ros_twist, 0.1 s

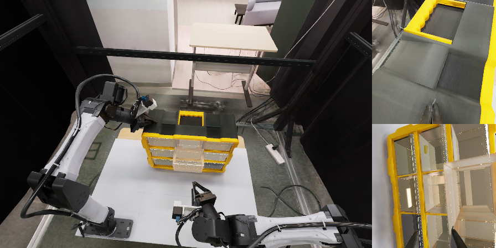R 129 -44 219, 85 44 -30, 37 -9 93, 31. L 346 146 327, 30 -77 -57, -94 -35 -1, 0. Camera -86 -14 859, 63 4 -77, 9 -100 2

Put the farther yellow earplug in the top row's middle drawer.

right_twist: {linear: {x: -0.026, y: -0.031, z: -0.085}, angular: {x: 0.02, y: 0.68, z: -0.09}}
right_gripper: {position: 0.030}
left_twist: {linear: {x: 0.000, y: 0.000, z: 0.000}, angular: {x: 0.02, y: 0.03, z: 0.00}}
left_gripper: {position: 0.000}
